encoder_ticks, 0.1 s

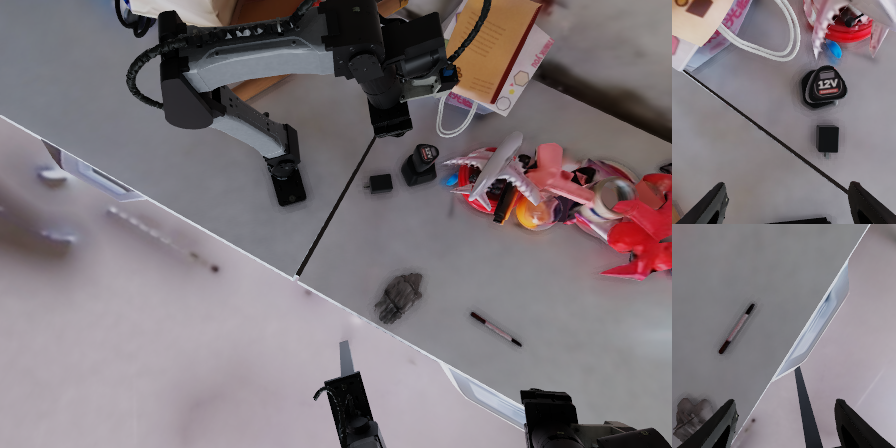R joints 5 82 82 -71 5 17, 306 -300 217, 32 -6 -95, -23 -97 -1, 70. L joints -9 67 70 -71 -2 0, 245 277 216, 36 -1 -93, -14 -99 -4, 82. Camera 47 3 812, 5 16 -99, 96 -28 0
2100,2986,2979,1237,2104,2240,70,1943,2810,2843,1235,2022,2049,82

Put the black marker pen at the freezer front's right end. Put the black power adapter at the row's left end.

2224,3087,2912,1368,2216,2562,55,1763,2759,2658,1373,1906,1870,76
